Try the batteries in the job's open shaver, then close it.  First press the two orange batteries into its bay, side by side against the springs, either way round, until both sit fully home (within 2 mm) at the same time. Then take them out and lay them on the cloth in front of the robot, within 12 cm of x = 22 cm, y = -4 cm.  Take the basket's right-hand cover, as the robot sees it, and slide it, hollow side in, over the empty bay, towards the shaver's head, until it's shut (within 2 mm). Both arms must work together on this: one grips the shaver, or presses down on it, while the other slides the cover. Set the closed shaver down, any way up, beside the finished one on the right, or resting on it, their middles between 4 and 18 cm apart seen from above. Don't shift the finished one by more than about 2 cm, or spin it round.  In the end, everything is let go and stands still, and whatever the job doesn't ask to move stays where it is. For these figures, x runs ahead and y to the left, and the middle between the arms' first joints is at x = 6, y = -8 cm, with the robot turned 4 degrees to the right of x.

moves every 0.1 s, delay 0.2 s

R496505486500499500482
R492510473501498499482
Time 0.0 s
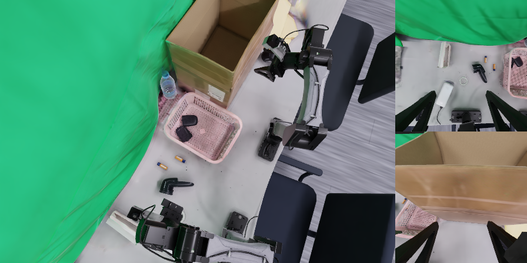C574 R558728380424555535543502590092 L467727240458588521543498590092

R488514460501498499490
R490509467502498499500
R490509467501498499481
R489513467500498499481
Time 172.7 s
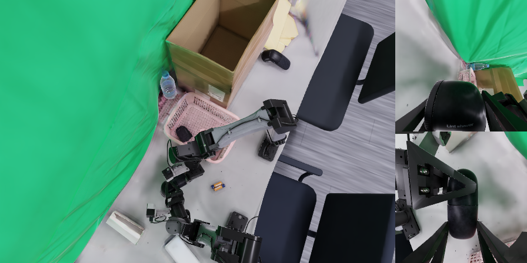C574 R487774278470585458448523583052 L470779271462526589511406532075

R496500498498501504500 L513495509503509500490
R499499499499502504500 L513495508503509500490
R503498501499504504500 L513495508503509500490
R507497503500505504500 L513495508503509500490
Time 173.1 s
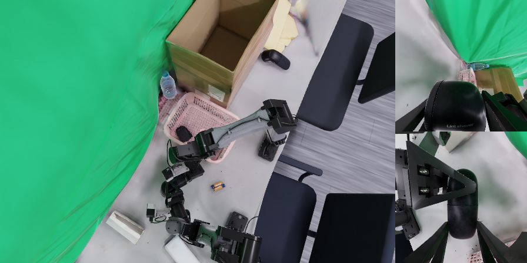C574 R487774278470585458449523583052 L470779271462526589511406532075

R509496504500506504500 L511494508503508500490
R507496504500506503500 L508495505503506501490
R506497504500505503500 L504496503502503501490
R502498503500504503500 L501497501
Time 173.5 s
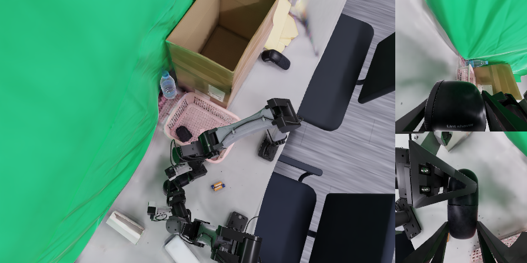C574 R490773279468586459452522585052 L472778273467525591511405530075

R501499503500503503500 L500498500
R499500502500502503500 L499498500
R499500502500502503500
R499500502500502503521
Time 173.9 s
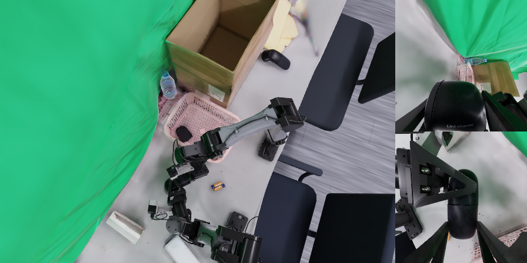C574 R491773279467586460454522586052 L473778274470524592512405528075

R499500502500502503521
R500501503500501503513 L497501498
R505503504 L487508492497491498490
R506501505 L484510490496489497490
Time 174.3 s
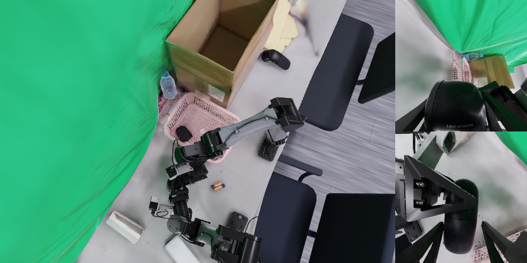C574 R489772278465584460454522586072 L477775276477519595517404523075

R505500505 L485510491496490498490
R502501502502500497500 L486510492496490498490
R500503500503500494500 L487509493496491498490
R498505498504500492500 L489509494496492498490
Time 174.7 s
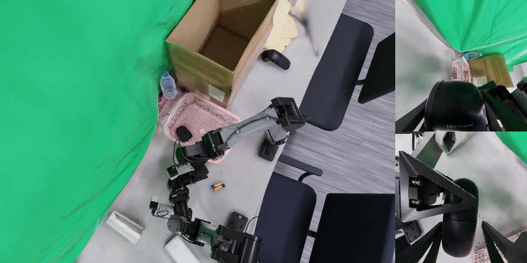C574 R490773279464584460454522586072 L477775276477519595517404523075

R495506495505500491500 L492507496497494498490
R494511494505500489500 L495505497498496499490
R498515494506500488500 L497502499
R500513497505500489500
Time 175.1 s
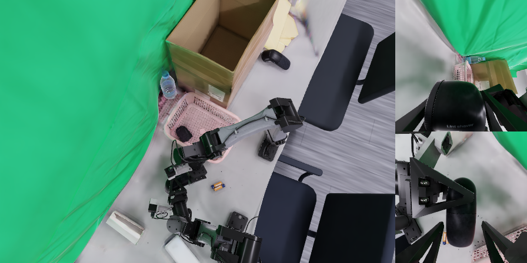C574 R488771278465586462455520587072 L474777274471522593513405527075

R501512497505500490500
R500512496504500489500
R500512496504500490500
R501513497504500490500
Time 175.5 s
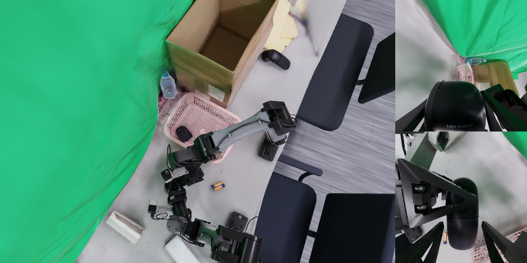C574 R487773277471589465456520588072 L474777274469523592512405528075

R502513497504500490500
R502511497503499492500
R502510498503499493500
R504510499502499493500
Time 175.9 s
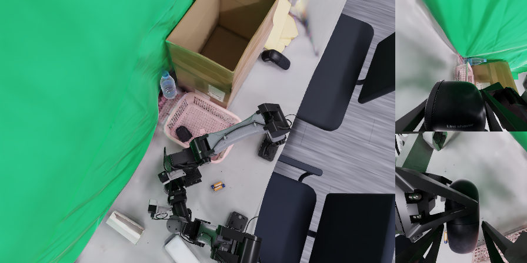C574 R486774276474591467457520588072 L474777274469523592512405528075

R503509499502500494500
R502510498502499495495
R502510498502499495495
R502508499502500495490
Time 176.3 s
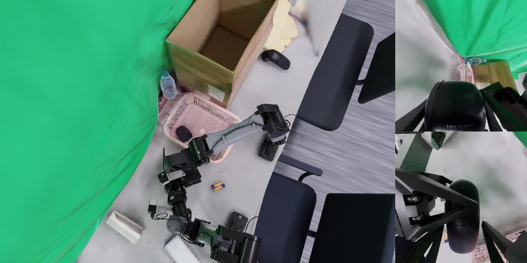C574 R486774276476591467457520588071 L474778274469523592512405528075

R502505500501500497490
R502501500500500499490
R501500500500500500490
R501500500500500500490
